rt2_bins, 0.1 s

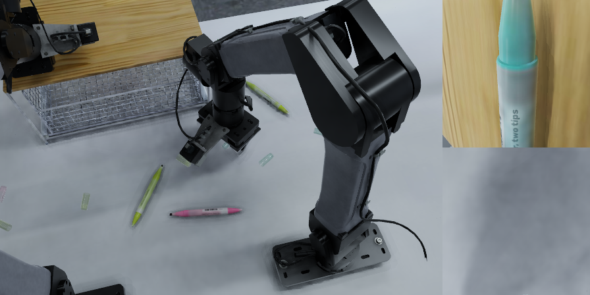R 266 -111 22, -3 -1 -100, 83 55 -3, 60. L 445 201 200, 74 2 -68, -68 0 -74, 12. Camera -124 -4 703, 48 -11 -87, -23 -97 0

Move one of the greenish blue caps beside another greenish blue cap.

0 128 128 128 128 128 128 89 128 128 128 128 128 127 255
